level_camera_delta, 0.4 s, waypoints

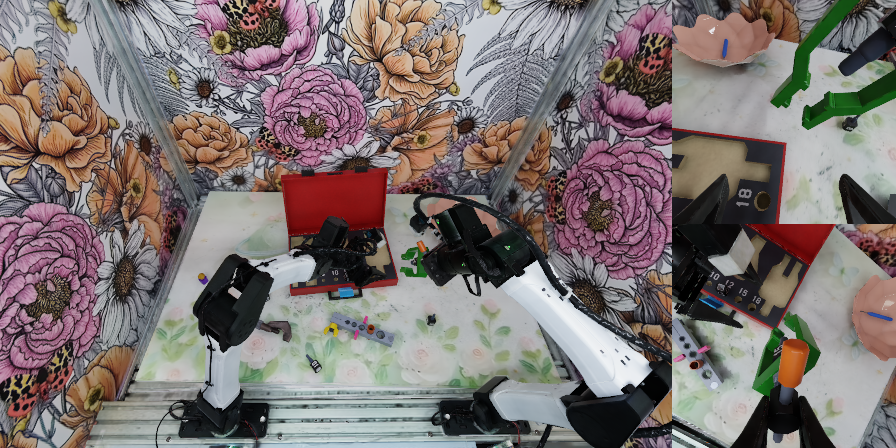R 226 616 413, -14 85 52, 81 -20 55, 22. L 121 752 495, 86 48 15, 21 -7 -97, 82. Camera 881, 1 76 65, 100 -1 0

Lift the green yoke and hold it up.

R500500500500500500489 L539490497562543473501
